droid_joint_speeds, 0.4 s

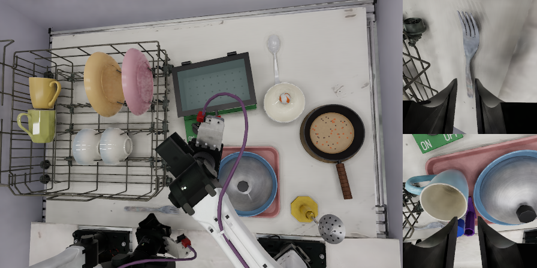R joints 41 99 88 -67 9 52, 259 -81 164, 26 1 -97, -20 -98 -7, 26. L joints -88 80 41 -42 -26 4, 86 104 61, 45 -12 -89, -89 -3 -45, 21. Camera 288 -206 876, 8 19 -98, 0 -98 -19

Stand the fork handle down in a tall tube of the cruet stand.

[-0.24, -0.03, 0.10, 0.15, -0.03, -0.37, 0.70, 0.09, 0.10, -0.09, 0.20, 0.01, 0.09, 0.77]
